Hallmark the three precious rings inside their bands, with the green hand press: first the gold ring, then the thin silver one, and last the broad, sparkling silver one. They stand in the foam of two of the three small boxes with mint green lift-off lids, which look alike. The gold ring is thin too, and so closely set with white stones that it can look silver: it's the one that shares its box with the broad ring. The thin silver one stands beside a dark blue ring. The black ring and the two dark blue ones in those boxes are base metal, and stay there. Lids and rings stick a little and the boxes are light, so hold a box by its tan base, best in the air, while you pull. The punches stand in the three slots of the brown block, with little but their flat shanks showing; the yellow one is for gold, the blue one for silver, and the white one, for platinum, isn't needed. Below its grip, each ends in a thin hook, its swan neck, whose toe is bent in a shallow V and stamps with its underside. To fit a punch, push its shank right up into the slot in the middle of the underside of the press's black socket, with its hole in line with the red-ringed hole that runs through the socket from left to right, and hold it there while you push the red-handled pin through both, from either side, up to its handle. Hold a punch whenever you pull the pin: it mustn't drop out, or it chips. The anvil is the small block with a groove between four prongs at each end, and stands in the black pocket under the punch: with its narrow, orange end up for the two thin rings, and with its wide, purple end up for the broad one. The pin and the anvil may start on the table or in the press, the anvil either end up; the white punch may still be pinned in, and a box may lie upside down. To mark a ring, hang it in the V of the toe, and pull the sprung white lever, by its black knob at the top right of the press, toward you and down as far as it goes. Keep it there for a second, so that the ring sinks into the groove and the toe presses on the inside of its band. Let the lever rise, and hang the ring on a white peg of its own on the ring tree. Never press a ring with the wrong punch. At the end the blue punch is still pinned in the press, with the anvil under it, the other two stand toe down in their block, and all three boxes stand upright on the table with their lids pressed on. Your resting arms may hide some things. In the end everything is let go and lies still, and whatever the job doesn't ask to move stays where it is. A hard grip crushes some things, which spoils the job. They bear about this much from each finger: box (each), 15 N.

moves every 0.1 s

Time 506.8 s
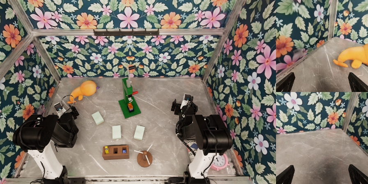C551 R569697388519521596598502480093 L387696373441513580581499559093

R487502490496490500472 L507501498496508500472
R473503481492480499472 L513502496491517501472
R456500464489467499486 L530509491483533501485
R445492455489458499500 L542514488477545502500
R443488448491455500500 L547516484476550502500
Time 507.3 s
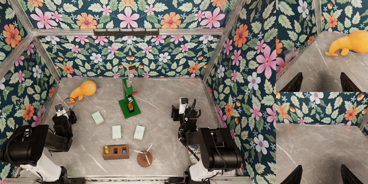C551 R558695377491529595600501509066 L392696369465524591594505535066

R442490445492455500500 L550518481476551502500
R444495441492456501500 L550518474478550502500
R446497438493457501500 L551518469480550501500
R449496436494458502500 L551514463483549500500
R451494435496459503500 L550508460485549499500
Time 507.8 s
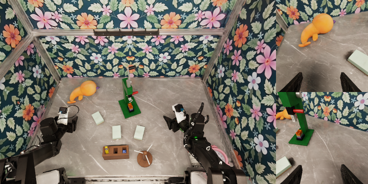C551 R542687359450530581585502552066 L403697362510541590598510485066

R456492438497462504500 L549497459489548497500
R461490441498465504500 L546487458493546496500
R469490453499472504500 L546484454495544493500
R476489463500478503500 L546483451496542492500
R485491477501486502500 L543481453497538490500
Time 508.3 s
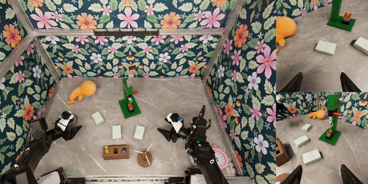C551 R530683339422527556559505581066 L416693347555549567576504435066

R491491487501491502500 L540478456499535489500
R494491494502495501500 L532480465500528489500
R496491497502496501500 L526482473500523490500
R497492498502497501500 L518487481500515492500
R497491498502497501500 L512488488501509494500
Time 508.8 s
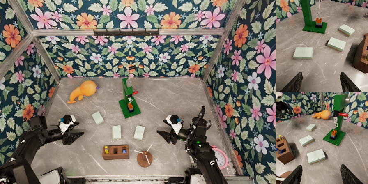C551 R529683337419527552555506583066 L424689338575546547555497416066

R498492499 L508490492501505495500
R498493500 L505490496501503495500
R499496500 L504490498502502496500
L503490499502502496500
L502492499502501496500
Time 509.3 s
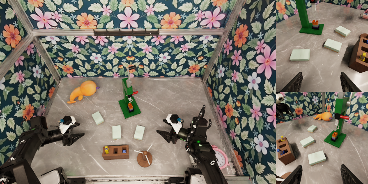C551 R528681337418525551554505584066 L426688337578544545552497414066

L501494500
L501497500
hold
hold
hold
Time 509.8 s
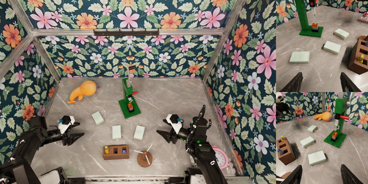C551 R528681337418525551554505584066 L426686337579542545551496414066

hold
R497498508493501504470 L505501512498496505475
R494496515486501509470 L509501523497493509475
R488492529475503518484 L513499541499484513486
R485490539466504524500 L510499556501473515500
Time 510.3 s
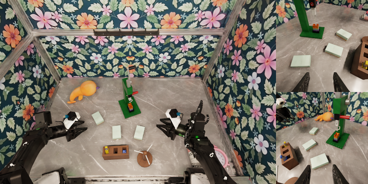C551 R525680342415525547552523582036 L432685342575547546553500415041

R481489545463504527500 L516499561504466511500
R480487548463504528500 L522497562508463507500
R478485549465504528500 L526495557511460503500
R477488550464503527500 L526492555513458499500
R476491550464502527500 L524491551516456496500
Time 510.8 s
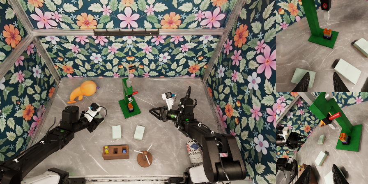C551 R517679362410519538539574555036 L451687357555552565572509431041

R475492550465502526500 L521490547518454494500
R476495549465501526500 L520488542521453492500
R476496548466500525500 L519483538524453491500
R479499547468500524500 L521475537529452489500
R481503545470500522500 L524470535532452488500
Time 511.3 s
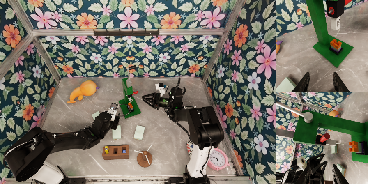C551 R507680382406508533514598516036 L470694366525541588592518465041

R485506536476500517500 L525473531533452487500
R488508529481500513500 L524477526532452487500
R494505516488500509500 L520478525530454485500
R498503508494501505500 L517479523528456484500
R500503503497501503500 L510484518523463485500
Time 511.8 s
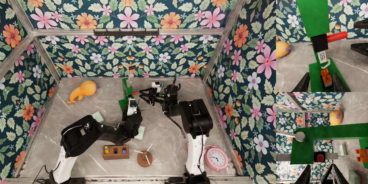C551 R503681391405502531501600496036 L490692380487510599599510512041

R501503502 L506491512518469487500
R501504502 L496497501511478492500
R501505502 L491499495506484496500
R501506502 L488500490503489498500
R501506502 L490500491502492499500
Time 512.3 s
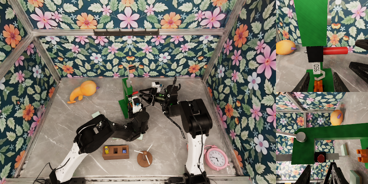C551 R503681391405501531500600496036 L492690383471500596596499529041

R501504501 L493501492501493499500
R501502501 L494502492501494500500
L495503493501495500500
L496503495501496500500
L497504498
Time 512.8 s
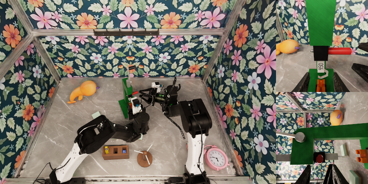C551 R503682391405501531500600496036 L491690381466499594594498534041

L498503499
L499501500
hold
hold
hold
R493499503501500500500 L498499508
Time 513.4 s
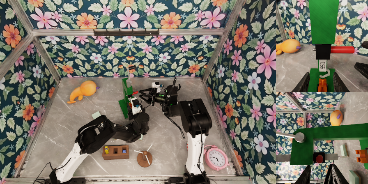C551 R503682392405501531500600496036 L491690381465499594594498535041

R486496506502500500500 L496498516
R480495508 L495498521
R477494508 L493499524
R484495506 L493501520
R492498504 L496503513498502502500
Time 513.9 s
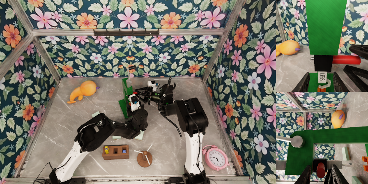C551 R497681393405500531499600498036 L489689386464499593593496536041

R498499503 L501503507498502502500
R499499503 L502502505499503502500
R499499502 L502501504
R499498502 L501501504
R499498501 L500501504
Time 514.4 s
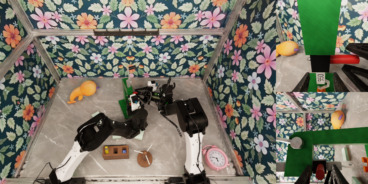C551 R497681394405500531500600497036 L489690387466499594594499534041

R499499501 L499501503
L498501502
hold
hold
R499500500501500500491 L499500500500499500491
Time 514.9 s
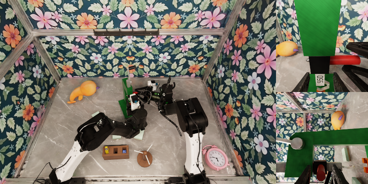C551 R497681394405500531500600498034 L489690388466499594594499534039

R499500500501500500491 L500500500500499500491
R499500500500500500482 L500500500500499500482
R499499499500500500482 L500500500500499500482
R499499499500499500485 L499499500500499499483
R500499499500500500489 L499499500500499500487
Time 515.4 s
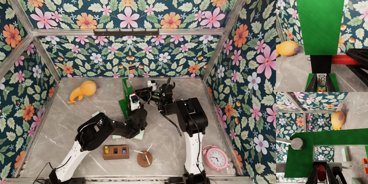C551 R496681394405500531500600498012 L489690388465499594594499535014

R500500499500500500490 L501499500500501500489
R500501499500500500495 L502498500500501500490
R500501499500500500495 L502499500500501500494
R500501499500500500495 L502498500500501499494
L502499500500501499494
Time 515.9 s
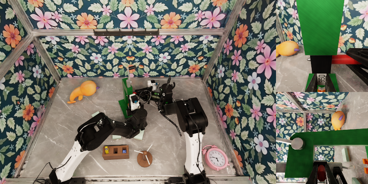C551 R496681394405500531500600499012 L489690388465499594594499535013

L502499500
L501499500
L501498500
hold
hold
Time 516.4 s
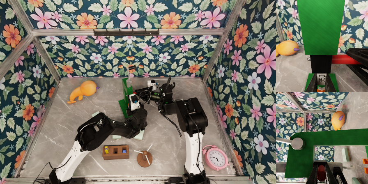C551 R496681394405500531500600499012 L489690388465499594594498535013

hold
hold
hold
hold
hold
hold
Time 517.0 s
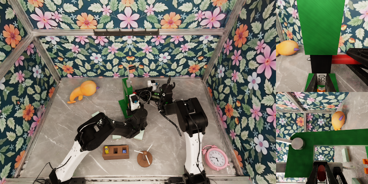C551 R496681394405500532500600499012 L489690388465499594594498535013

hold
R504501501
R509501503
R509501503
R510501504
R512501505
R514500506
R517500507
R518501507
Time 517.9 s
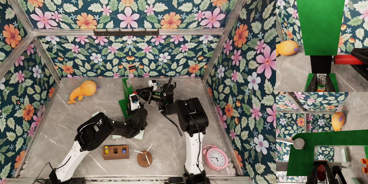C551 R498681395405500532500600499012 L489690388465499594594498535013

R517501507
R512501506
R507500504
R504500503
R504500503
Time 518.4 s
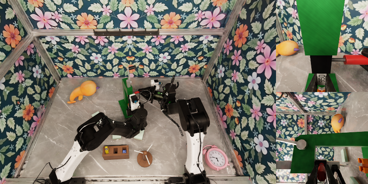C551 R501681396406500533499600499012 L489690388465500594594499535013

R504500503
R504501503
R504500503
R502500502
hold
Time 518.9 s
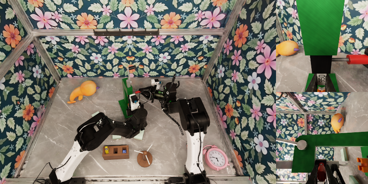C551 R502681397405500531500600499012 L489690388465499594594499535013

hold
L501504500
L501508500
L501508500
L501512500
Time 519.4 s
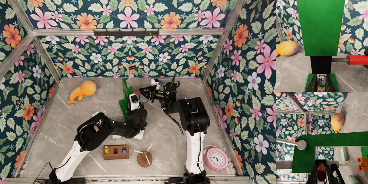C551 R502681397405500531500600499012 L489690388465499594594498535013

L501515500
L501518500
L501520500
L501523500
L500525500
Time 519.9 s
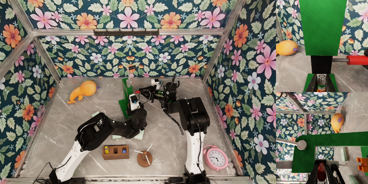C551 R502681397405500531500600499012 L489690388466498594594496534013

L500525500
L500525499498499503490
L500525499497499504490
L500525499497499504490
L499525500497499504490
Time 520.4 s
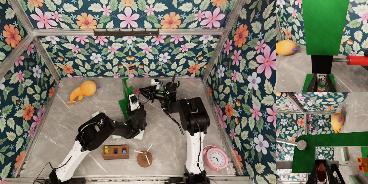C551 R502681397405500531500600499012 L489690388466498594594494534013

L499525500497499504490
L499522499496499504490
L499515499497499503490
L499506500
L497499499500497499490
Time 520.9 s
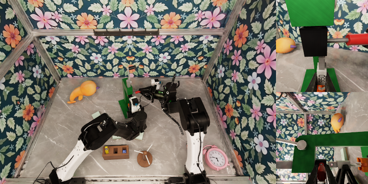C551 R502681397405500531500600499012 L490697388469500595595501531013

L495497498501496498490
L495496498502496498490
L496495499502496497490
L496495499502497497490
L497496499501498498490
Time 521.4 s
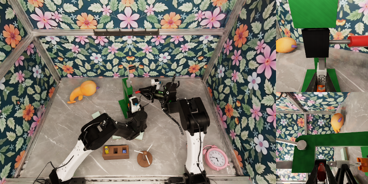C551 R502681397405500531500600499012 L489697388467500594594500533013

L497498499
L499498499
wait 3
R496500498 L501499497
R492500496 L502498494
R489500495 L501499495
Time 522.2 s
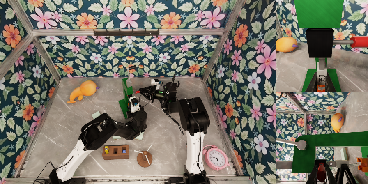C551 R502681397405500531500600499012 L489697388465500594594499535013

R486500494 L501499496
R484500493 L501498496
R486501493 L501498497
R491501495 L501498497
R493501496 L501498497
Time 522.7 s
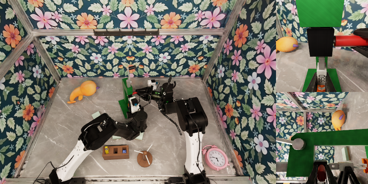C551 R497681395404500529500600499012 L489697387465500594594499535013

R492501496 L501498497
R492501496500503500490 L501497498
R496501497500503500490 L500496499
R500501499500503500490 L500495500
L500495500
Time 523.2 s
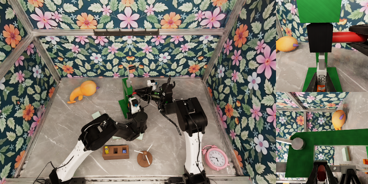C551 R496681395404500529499600499012 L489697387466500594594500534013

L500496501
L500497500
hold
hold
hold
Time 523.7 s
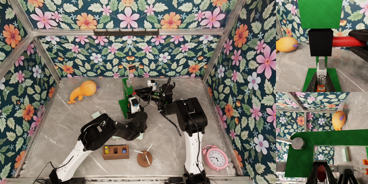C551 R496681394405499531499600500012 L489696387466500594594499534013

hold
hold
hold
hold
hold
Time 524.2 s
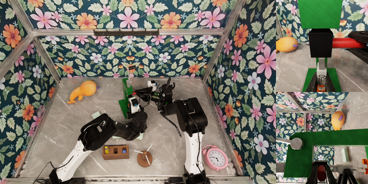C551 R496681394405500532499600499012 L489696387466500594594499534013

hold
hold
hold
R500498500501500500524 L502500496
R499498500501500500524 L503500492
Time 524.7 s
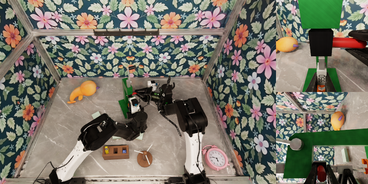C551 R496682395405501532500600497025 L489696386466500594594499534013

R500498499501500500518 L505500488
R501495499503499500500 L506500486
R503494499504499501500 L509501484499502502490
R503493499504498501500 L511501482497505504490
R513493495504498501500 L513502485491514510490
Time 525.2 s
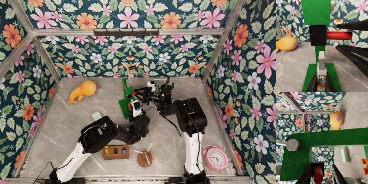C551 R496683394405501533500600497035 L492697380469501595595503531013

R523494491503498501500 L514503489486522515490
R529495488504498500500 L512501491481529516490
R529493488506498499500 L512502490478534517490
R518491485513496496500 L511505487475537516490
R509493481519495493500 L510508485474539516490
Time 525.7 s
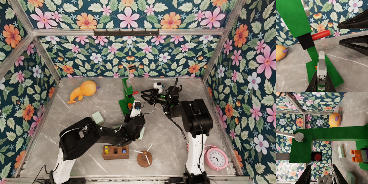C551 R506683391406502533502600502035 L494691373502519598597522494013

R503493476526493490500 L506510484474540517490
R500493472530492488500 L504512481474541518490
R497490469535491487500 L504510477475543518490
R495488466539491486500 L503508474477544518490
R492487465541490486500 L499506470478546517490
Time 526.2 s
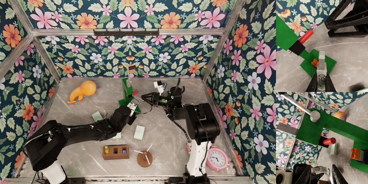C551 R506678380404504527515590541035 L492686368538546580579530446013

R489488463541489486500 L495505467479547517490
R487489462541489487500 L491501463480548516490
R487491462541489487500 L490493462482549514490
R488492462541489487500 L490482461484549509490
R488492463541489488500 L488477460485549505490
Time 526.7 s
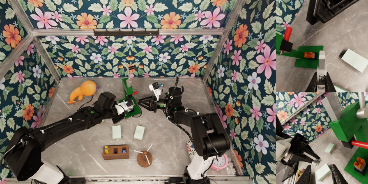C551 R501671366402507518519552583035 L483681360559568543537525410013

R487493465540490488500 L487477464486546501490
R486495466539491488500 L487478468487542498490
R484496470536491489500 L492483477489534496490
R484497473534492490500 L497491485490526495490
R486500479526494492500 L501501488491518496490
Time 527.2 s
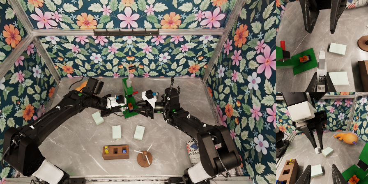C551 R495665354401511510510502599035 L477670355569571513501517401013

R488500484519495494500 L502505491493512497490
R493503491510497496500 L504504494495508497490
R496505496504499497500 L505502499496505497490
R499505499 L505501502497504497490
R499504499 L505501503497503496490
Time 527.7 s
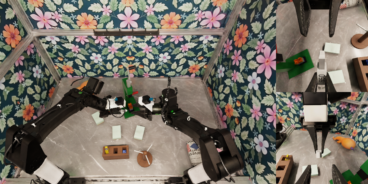C551 R493665351401514509507486599035 L477671353570571506494514401013

R499503499497499499500 L504501503497503497490
R499503498497499499500 L502501501498502498490
R499502499497499499500
hold
hold
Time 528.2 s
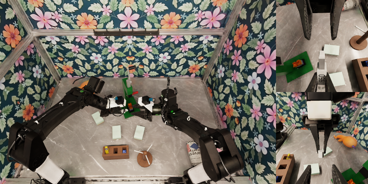C551 R493666350402515508507489599035 L478671353572569502492512401013

R499497500
R499497501
R499496501
R499497501
hold
